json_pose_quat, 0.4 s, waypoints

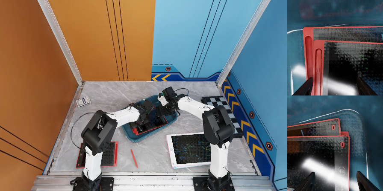R 410 -67 51, 26 32 -91, 35 -91 -22, 71. L 349 92 30, 34 9 -94, 41 -91 6, 74. Camera -126 54 875, 64 0 -77, 0 -100 0
{"right": {"position": [0.410, -0.067, 0.051], "rotation": [0.138, -0.965, -0.162, -0.155], "gripper": 0.071}, "left": {"position": [0.349, 0.092, 0.030], "rotation": [0.010, -0.961, -0.213, -0.178], "gripper": 0.074}}

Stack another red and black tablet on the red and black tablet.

{"right": {"position": [0.407, -0.068, 0.032], "rotation": [0.136, -0.965, -0.161, -0.154], "gripper": 0.070}, "left": {"position": [0.346, 0.090, 0.026], "rotation": [-0.028, -0.962, -0.210, -0.173], "gripper": 0.073}}
